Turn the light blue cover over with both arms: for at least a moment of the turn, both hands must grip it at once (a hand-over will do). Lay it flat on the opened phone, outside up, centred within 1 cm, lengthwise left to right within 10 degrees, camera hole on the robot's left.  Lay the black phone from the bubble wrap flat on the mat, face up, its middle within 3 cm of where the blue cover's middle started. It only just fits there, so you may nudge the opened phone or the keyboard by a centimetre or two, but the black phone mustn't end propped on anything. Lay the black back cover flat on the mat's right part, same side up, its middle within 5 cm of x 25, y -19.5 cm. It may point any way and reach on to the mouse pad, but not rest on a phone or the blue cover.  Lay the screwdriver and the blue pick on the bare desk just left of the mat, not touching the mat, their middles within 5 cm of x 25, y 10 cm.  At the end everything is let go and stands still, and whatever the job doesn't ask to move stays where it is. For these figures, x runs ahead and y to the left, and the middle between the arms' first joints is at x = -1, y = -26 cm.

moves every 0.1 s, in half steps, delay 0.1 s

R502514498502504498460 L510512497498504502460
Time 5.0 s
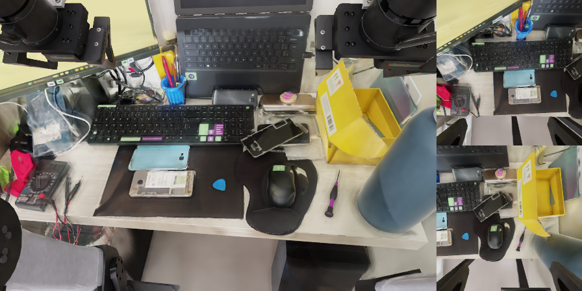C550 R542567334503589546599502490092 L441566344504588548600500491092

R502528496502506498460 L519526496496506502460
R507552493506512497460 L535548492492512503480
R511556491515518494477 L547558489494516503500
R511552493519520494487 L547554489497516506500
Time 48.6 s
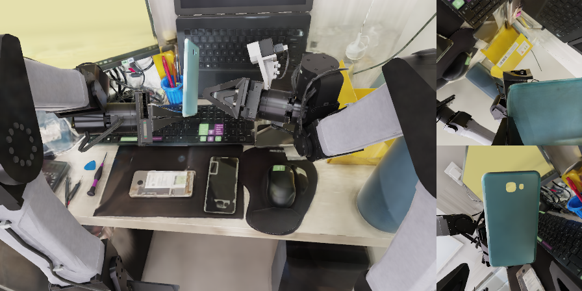C550 R490592354405500532522571567092 L478602349596519520502423564002

L500508498
L500508498
L500506500
L500504500
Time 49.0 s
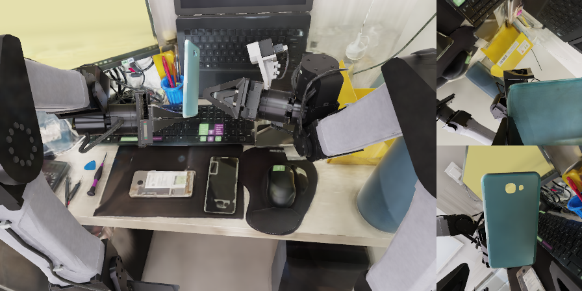C550 R490592354405500532522571566092 L478602349596519519502423564002

L500504502
L500504502
hold
hold
hold
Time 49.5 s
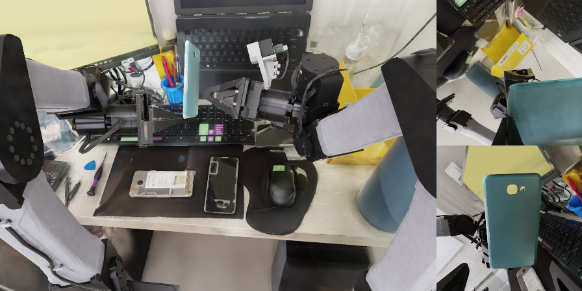C550 R490592354405500532522571566092 L478603349596519519502424565002

hold
R489504505500498498500
R481504510
R468506517498496496500
R460506516501496494500
R458506511501494494500
R471508509501498494500
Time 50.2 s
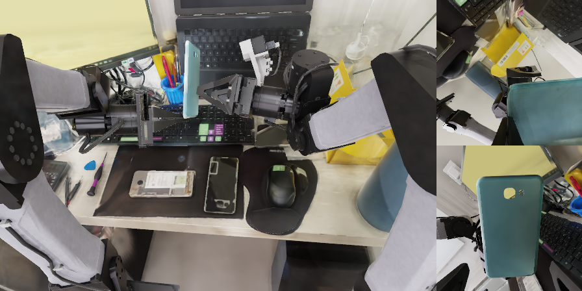C550 R486592356404501529521572567092 L478603349596519519502424565002

R477510507
R479510508
R475508507
R475506507
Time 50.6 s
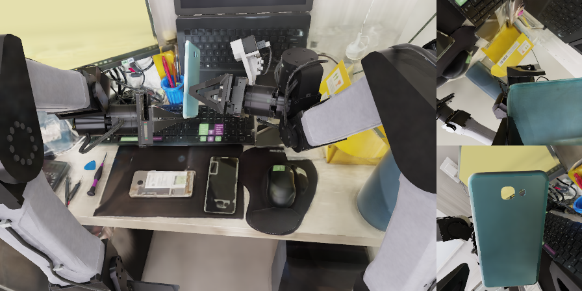C550 R483593357404502529521572566092 L478603349596519519502424565002

R479504506
R479502506
R481504506
R483502504
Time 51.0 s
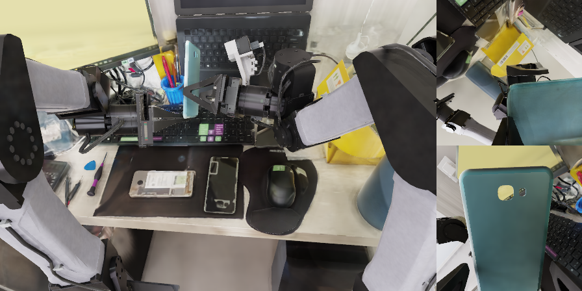C550 R480594358404502529522572566092 L478603349596519519502424565002

R490502503
R492500501
R494500501
R494500501
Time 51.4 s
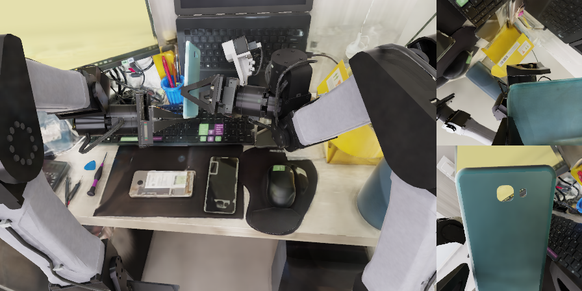C550 R479594358404503529522572566092 L478603349596519519502424565002

R494500501
R496500502
hold
hold
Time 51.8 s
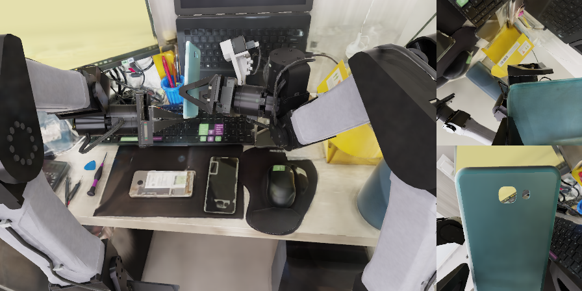C550 R479594358404503529523571567092 L478603349596519519502424565002

hold
R500502500500498500460
R500500500500498500460
R500500500500498500460
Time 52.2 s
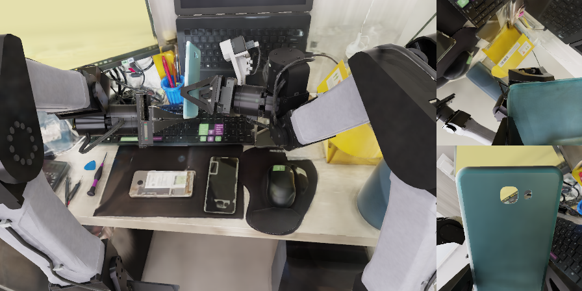C550 R478594358404503529523571567077 L478603349596519519502424565002

R500502500500498500460
R500502500500500500460
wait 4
L500498498500500500524
L500498500500500500524
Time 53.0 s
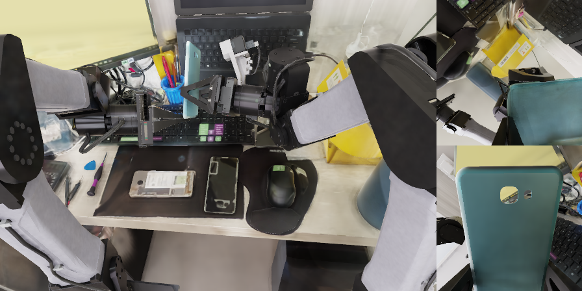C550 R478594358404503529523571567077 L478603349596520519502424565005

L490500501500500500516
R500494498 L479500504
R500494498 L459500505502500502500
R500494498 L443494508505500507500
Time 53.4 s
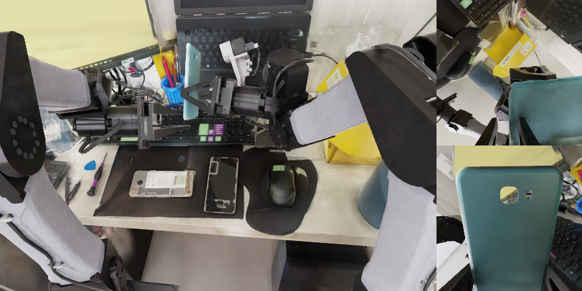C550 R478595358404504529523571566077 L477604349596520518503424565024

R498498496502496496490 L432488496510500517500
R497502492503494490490 L434486480513502530500
R494514485506488479490 L439484469514506540500
R490518479508482469490 L437482467515508546500
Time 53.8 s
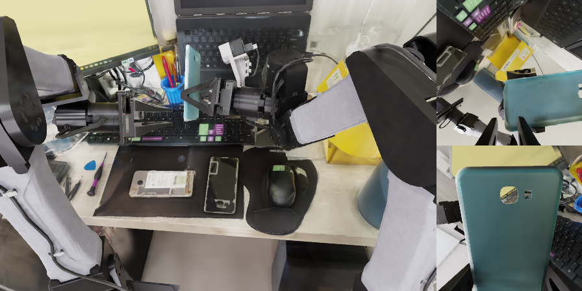C550 R478597359404507528525570567077 L467604351594526521508421560024

R485520468510474461490 L435478467517508550500
R485520458513470457490 L433472466520506553500
R483524450513468453490 L433472466520506555500
R486534444509466453490 L431474466518506554500
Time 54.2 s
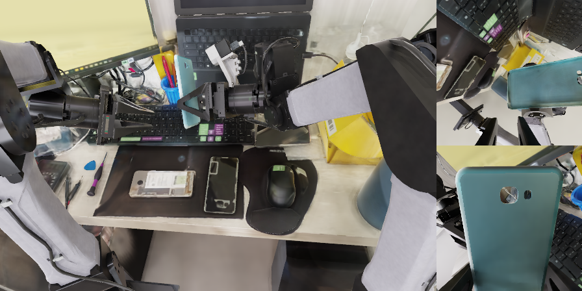C550 R476601358405524521531561572077 L458602348587543523526419552024

R490538445508468451490 L429476468518506556500
R496540449508470449490 L429478468518504556500
R498546449506472448490 L429478466518504556500
R499556452504472446490 L427476468518504554500
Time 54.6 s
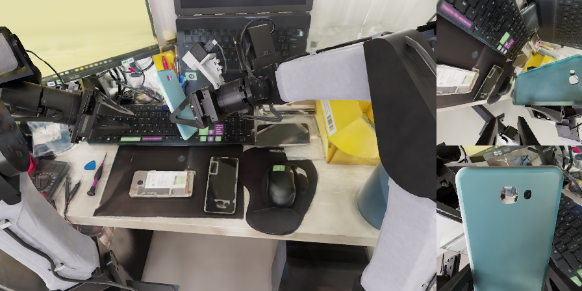C550 R473604353411544510533548582077 L448600345574561528547423543024

R502568450500472446490 L425476469518504554500
R503574452498474443490 L425476471518504556500
R505572452498474443490 L425476471520504557500
R505564454500474446490 L422474475522504559500
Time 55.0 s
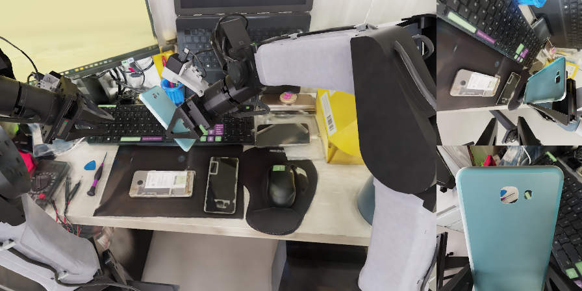C550 R470610349423564503531534589077 L439598342559573533564432535024

R507560455502474446490 L417476485524504559500
R509558455502476446490 L414478496523504561500
R509558457500476446490 L411482504525504561500
R511556459500478444490 L408482510527504563500
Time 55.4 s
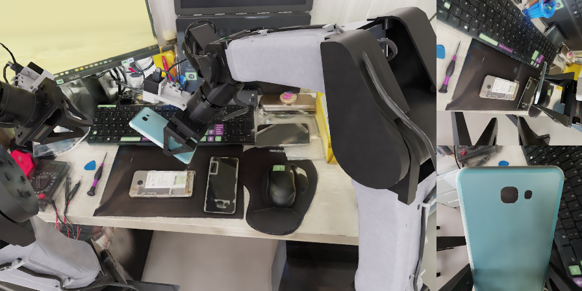C550 R468617344441581498526522594077 L430597339543582539579445528024

R512556461500478444490 L406480512527502563500
R515556457500478444490 L406484510527502563500
R519554460500478444490 L407488508525500561500
R520552462500482448490 L411488508524500559500
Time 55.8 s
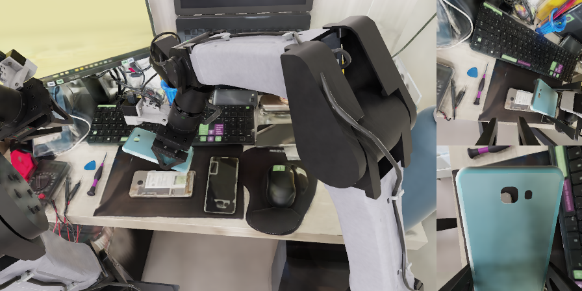C550 R465623341462592497518511598077 L419596340523584548591463521024

R526542467499486458490 L425484508520498551500
R529540473496492465490 L431480508519498546500
R529538479495496473490 L437480507517498542500
R524538485494498479490 L439480507516498538500
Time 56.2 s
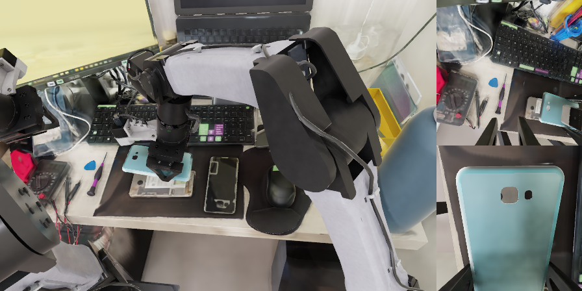C550 R465629338478597498512504599077 L412596341510583555596478517024

R520536482494496481490 L443478506514496536500
R516532480492496485490 L449478504513496532500
R514532479491498487490 L453476503513496530500
R514532481491500489490 L455476503511494527500
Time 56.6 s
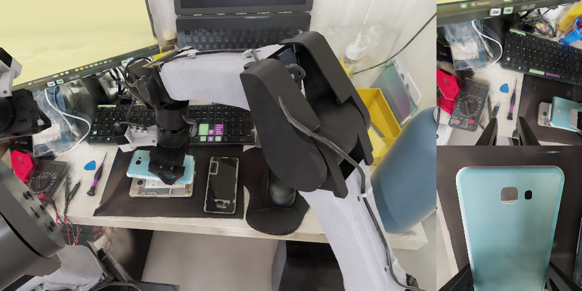C550 R466632338483598499510503599077 L408597342503581558598486515024

R514532481493500491490 L456476501511494527500
R514532481493500491490 L460478502509494525500
R516530480491500491490 L466478498510494521500
R516528480491500491490 L468476498508494519500
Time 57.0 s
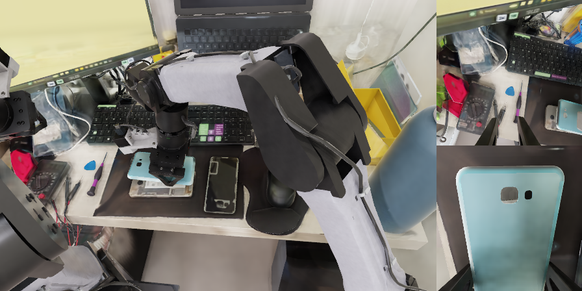C550 R466633338483599499510502599077 L406597342499580560599491514024

R516528480491500491490 L470476499508494517500
R517528478489500491490 L472476499506494517500
R519528478489500491490 L474476499506494517500
R516524480491500491490 L478480500507494513500
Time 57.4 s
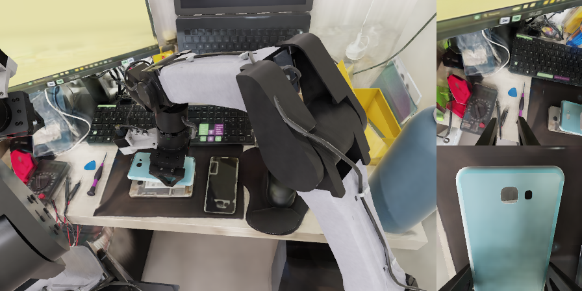C550 R466634338484599499510503599077 L404596342496579561599494514024

R512516485493500493490 L484486500505496509500
R507506491 L490494501
R505500492
R505498494
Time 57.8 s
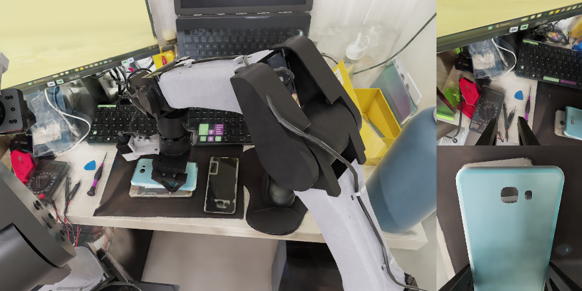C550 R467637337486599496510505599077 L402593342491577563599498516024

R505498494
R502498496
hold
hold
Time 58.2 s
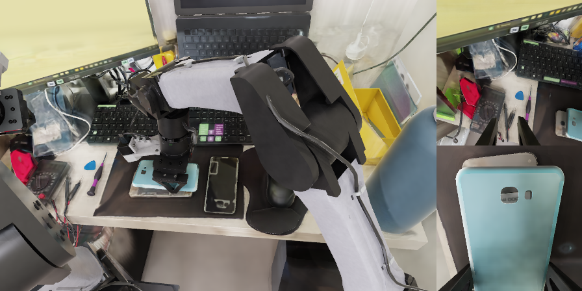C550 R468637336487599495510506599077 L402593342491577563599499516024

hold
R498498502
R498498502
R498498502
R498498502
R498498502
R498498502
R498498502
R498498502
R498498502
R498498502
R496502502
R496506502
R494512501
R494518501
R492524501500498500490
R494522501
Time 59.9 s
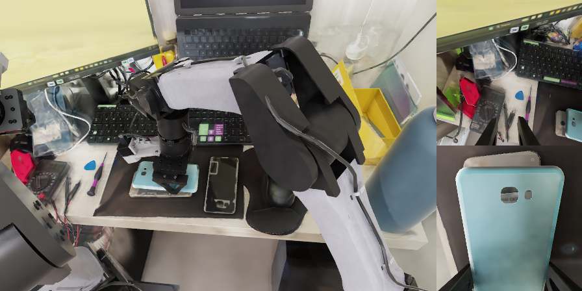C550 R467637335488599495510506599077 L402593342491577563599499516024

R494522501
R494520501
R494516503
R496516502
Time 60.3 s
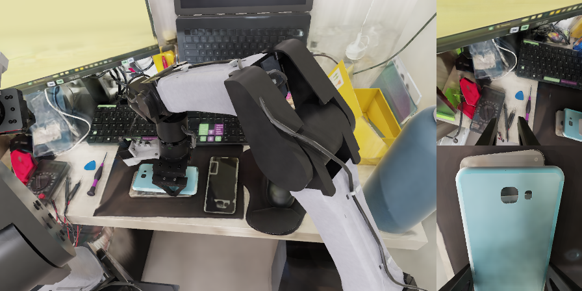C550 R467639335488599494509507599077 L402593342491577563599499516024

R498514500
R498514500
R500514500
R500514500
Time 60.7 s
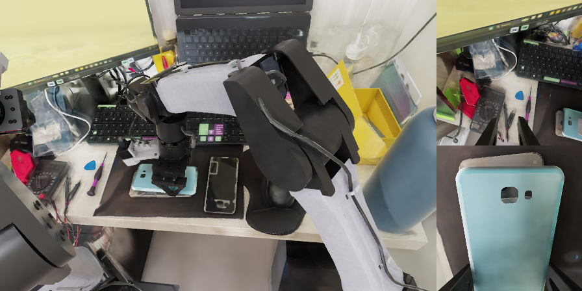C550 R466639335488599495509506599077 L402593342491577563599499516024

R500512498
R500510498
R500504500
hold
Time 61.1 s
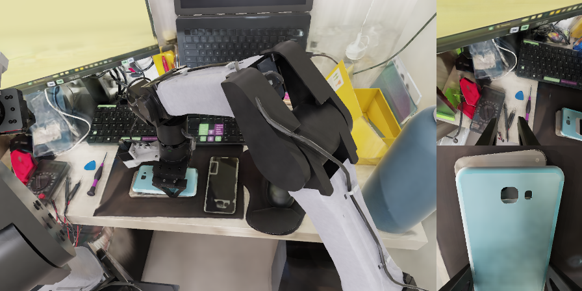C550 R466641335488599495509506599077 L402593342491577563599499516024

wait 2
R498500496500498498490
R497500494
R491500487500496498490
R490500485
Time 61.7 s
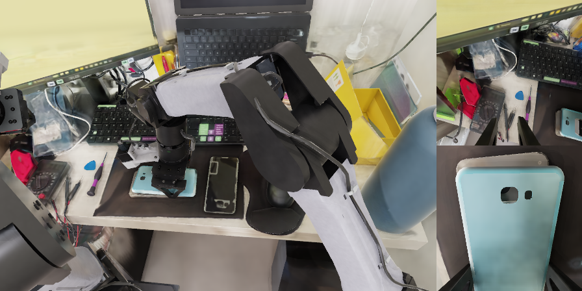C550 R466641335488599495508506599077 L402593342491577563599499516024

R491500487500496498490
R493500489
R493498489500496498490
R493498487
